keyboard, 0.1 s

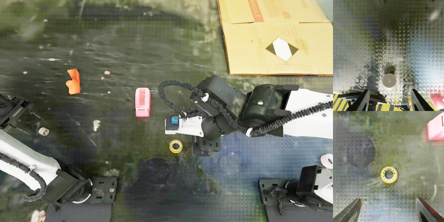R 63 496 163, -46 89 2, 1 -1 100, 78. L -440 552 228, 36 92 -19, 46 1 89, 59. Camera 595, 0 89 45, 100 0 0

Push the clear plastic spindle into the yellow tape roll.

L> d1 f2 s1 x1
